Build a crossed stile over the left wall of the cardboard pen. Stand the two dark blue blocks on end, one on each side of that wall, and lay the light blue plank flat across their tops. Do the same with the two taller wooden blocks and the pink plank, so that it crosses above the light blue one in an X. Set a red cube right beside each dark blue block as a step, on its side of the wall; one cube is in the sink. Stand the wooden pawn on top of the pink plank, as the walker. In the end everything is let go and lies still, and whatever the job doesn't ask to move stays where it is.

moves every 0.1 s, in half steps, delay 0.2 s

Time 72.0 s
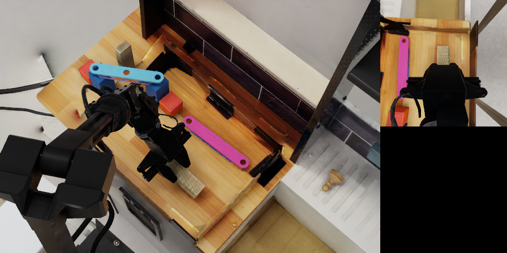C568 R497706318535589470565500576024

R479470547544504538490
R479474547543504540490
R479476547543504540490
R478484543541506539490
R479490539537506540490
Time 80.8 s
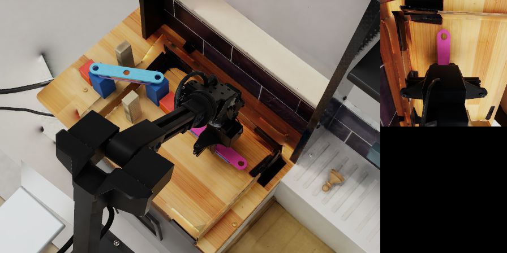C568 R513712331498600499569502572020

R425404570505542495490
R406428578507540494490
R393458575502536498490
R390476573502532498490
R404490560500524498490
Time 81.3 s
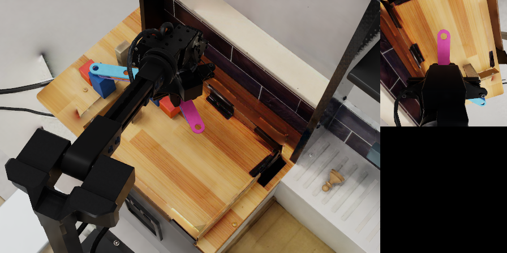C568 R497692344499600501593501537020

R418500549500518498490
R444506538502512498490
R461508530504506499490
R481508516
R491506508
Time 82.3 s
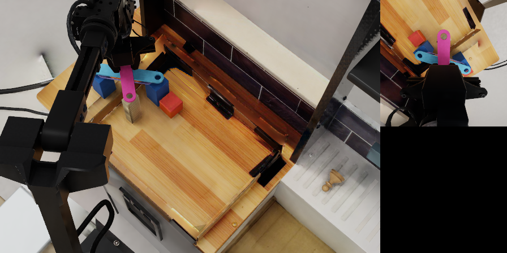C568 R477693356500600501599500516020

R497496507
R497496505
hold
hold
hold
hold
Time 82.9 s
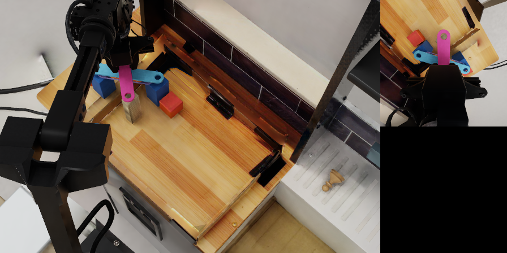C568 R476693356500600501599500516020

R500506502498498498490
R500514502
R500518500
R500520500
R500516498
R499512496
R499506496498498500515
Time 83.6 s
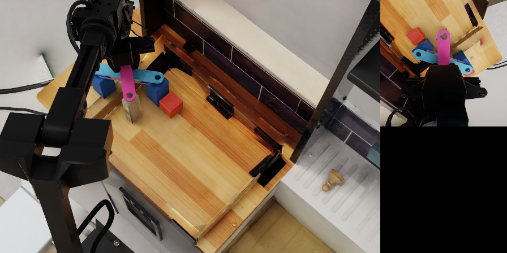C568 R476696357501600502599499516020

R500502498500498500515
R500502498500498500511
R499504496
R499504496
hold
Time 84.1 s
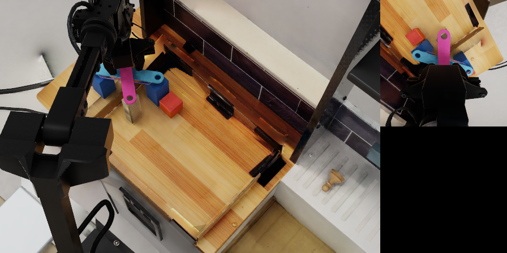C568 R476697357501600502599499516034

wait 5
R500486502
R500472502
R515462493502508500506
R530456488502516500506
R556462466502526500500
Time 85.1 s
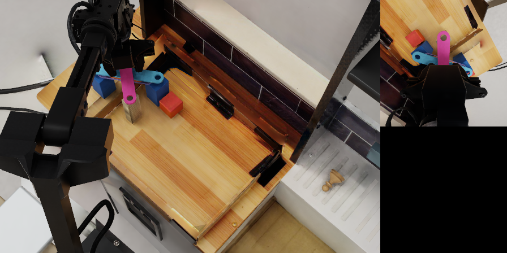C568 R476696357501600501599499516036

R578472450500534500500
R598488431502540500500
R609502423504542499500
R615510415504544501500
R613512412502544502500
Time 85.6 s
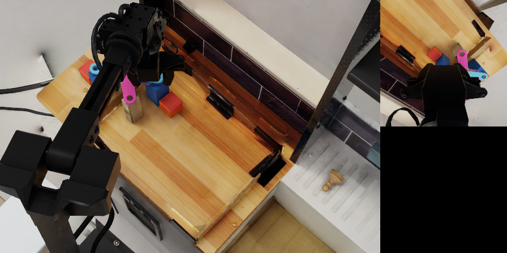C568 R490691346501600501600499496040

R610518408500544502500
R610524410500544502500
R610522410500544502500
R611518412502544500500
R610524417500544502500
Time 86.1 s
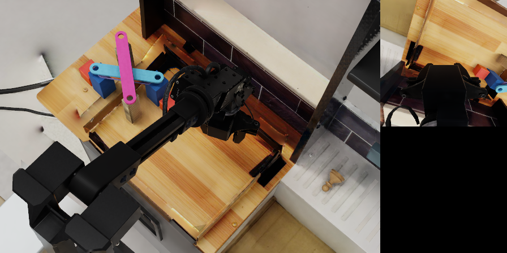C568 R517695325502600501593498463040

R611524422499544504500
R609524445499540504500
R603528463499536504500
R581532486501528504500
R564532501501520504500
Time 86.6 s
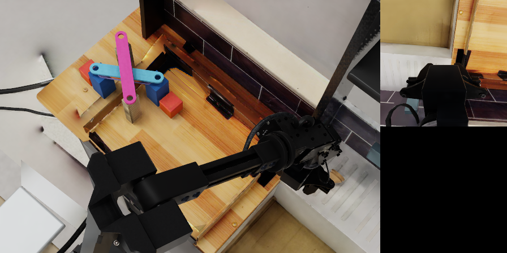C568 R543700310502600500577498436040

R538528517501510504500
R521526522500502502500
R509520514
R506512507
R503504504
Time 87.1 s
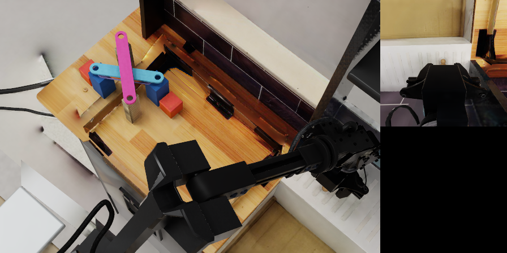C568 R555707311502600500570499429040

hold
hold
hold
hold
hold
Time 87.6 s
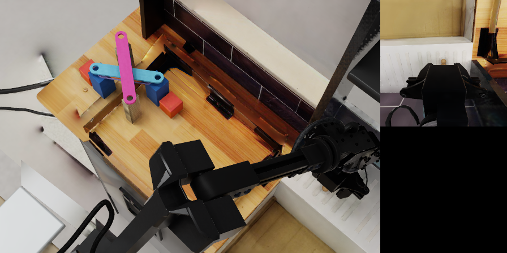C568 R556708311501600500570499428040

hold
R500508498
R497514496
R497528495
R497538496500502500500
R495540495
R495536497
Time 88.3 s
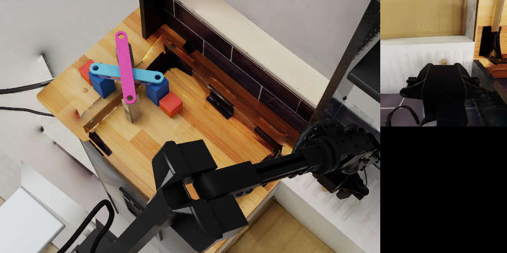C568 R556711311502600500569499428040

R500524498
R497514496
R497506496500500500467
R500504498500500500467
R500502498500500500481
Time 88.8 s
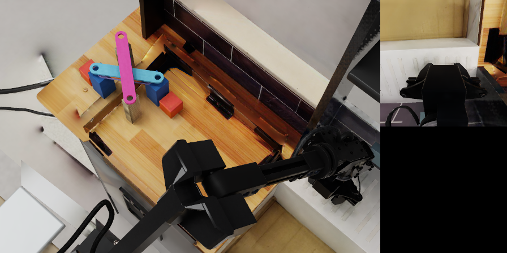C568 R556717311502600500569499428033

R500502498500500500494
R500502498500500500494
R500502500500500500494
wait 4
R499488496
R501474494
R493460485
R483452477
R456442482497496495490
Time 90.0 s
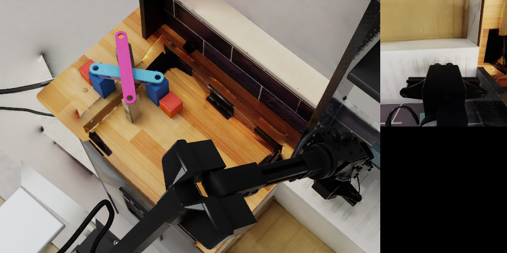C568 R555716311501600500569499428013

R434440489494494491490
R417444505485486489490
R412448518475476487490
R419458535464462485490
R435462540458454482490
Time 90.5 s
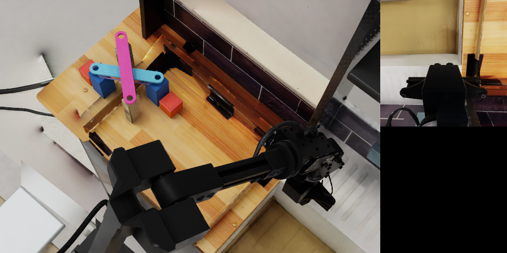C568 R541705307504600491571491431013

R444470544454448485490
R448474545453442489490
R454474546453448487490
R454472546453452487490
R455476548454458485490
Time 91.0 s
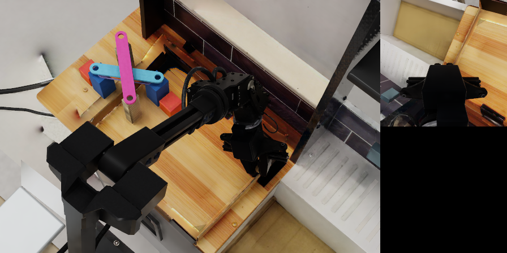C568 R527698314526588459589462474013

R453476548456460482490
R451476549459462480490
R449474549458466476490
R447474550462468473490
R445476550466468472490
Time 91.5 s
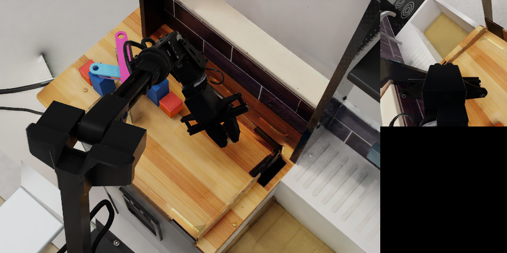C568 R516691324554560441583448522013

R446476548466468472490
R446476546464466475490
R448476545459464478490
R448476543457462480490
R448480543455462481490
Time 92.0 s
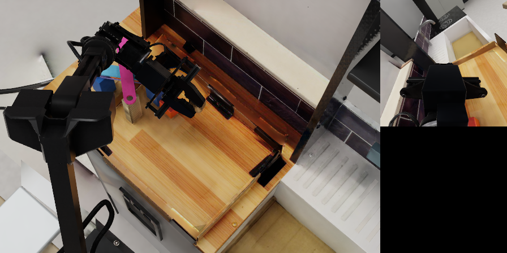C568 R504685335580525445559446560013

R448480543455464481490
R448482543457464480490
R447482541457464480490
R443484542458466482490
R441484541458466482490
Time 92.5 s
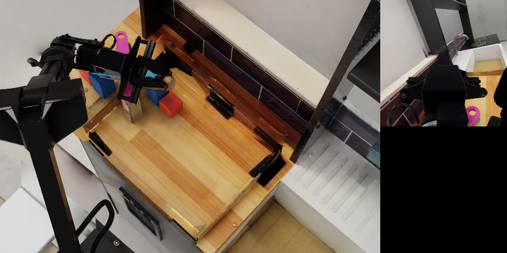C568 R493681347595493470527471592013

R441488541468472484490
R442490538479478488490
R455500530488488492490
R466506521497494495490
R480508510502500498490
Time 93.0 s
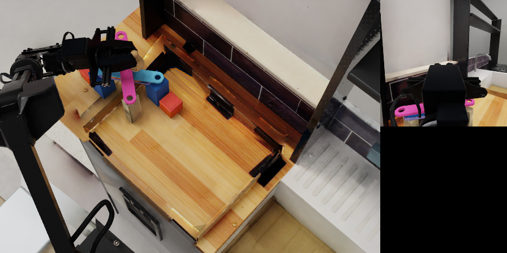C568 R480679357597478498502499600013

R490506502
R496500499
R496496499
R494494499
R496494499
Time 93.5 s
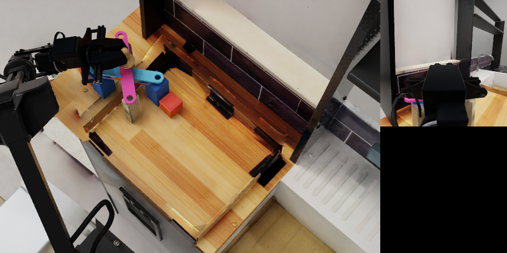C568 R477682359597476500500501600013

R496492501
R496492501
R496496499
hold
hold
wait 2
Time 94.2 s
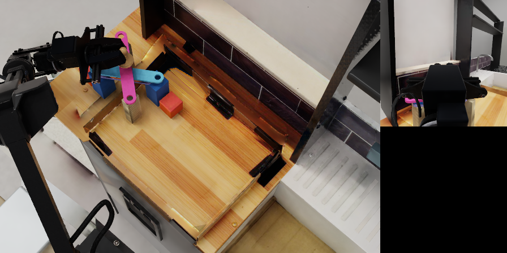C568 R477681359597476500500500600013

R500508502
R500516502498500502490
R500524502
R500526502498498502490
R500520502
R500514500
R500510500498500502519
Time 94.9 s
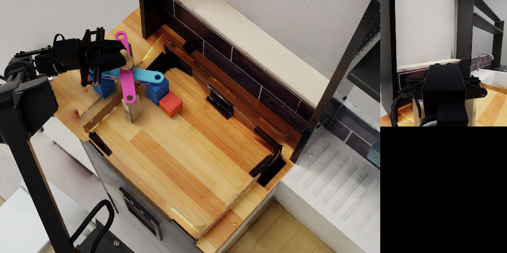C568 R476684359597475500500500600013

R500506500498500502519
R500506500498500502514
R500508500
R500508500
R500504500
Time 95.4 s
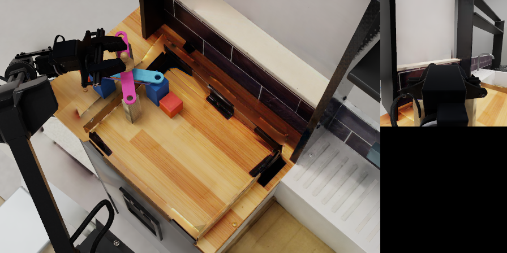C568 R476685359597475500500500600031

hold
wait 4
R494492499
R487484498500504498500
R475476499
R467468499502502500500
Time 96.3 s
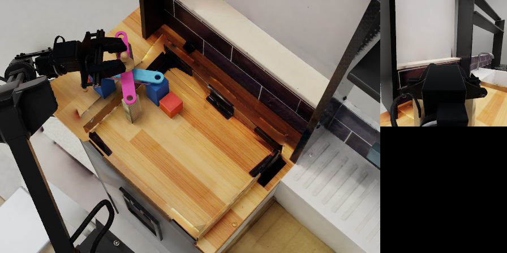C568 R476685359597476500500501600031

R461456500504498499500
R460442502
R467436500
R478440500
R487452498
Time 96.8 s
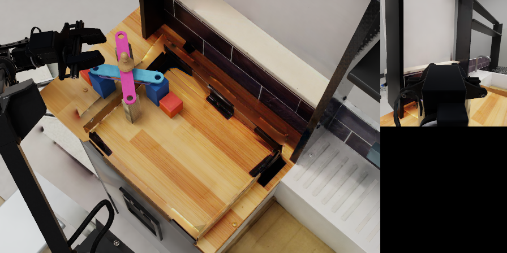C568 R468678360597477500500502600031

R491464498
R496476499
R496484499
R498488500
R498488500
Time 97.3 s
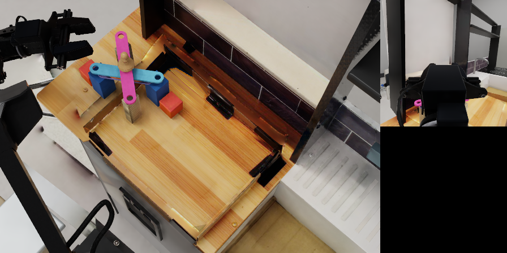C568 R466672359598478499501502600031

R498488498
R500488498
R500492500
R500494500
hold
hold
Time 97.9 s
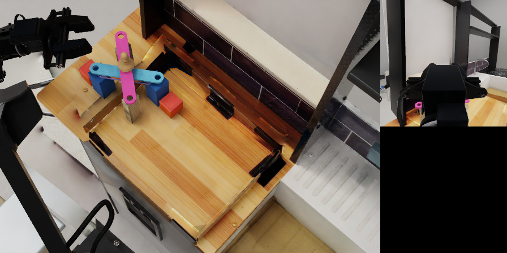C568 R466670359597477499501501600031

hold
hold
hold
hold
hold
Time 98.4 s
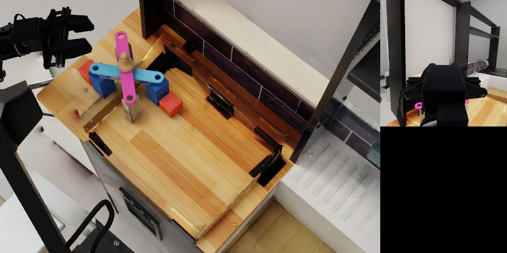C568 R466670359597477499501501600031

hold
hold
hold
hold
hold
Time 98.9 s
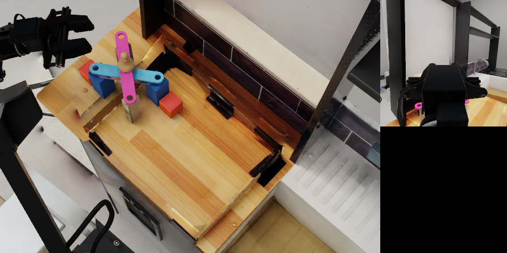C568 R466670359597477499501501600031

hold
hold
hold
hold
hold
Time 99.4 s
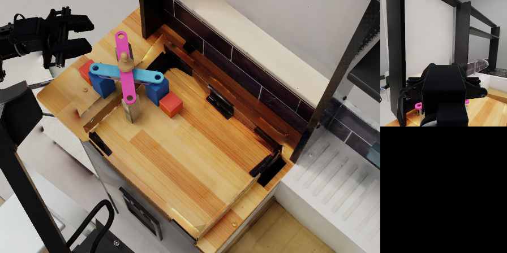C568 R466670359597477499501501600031

done
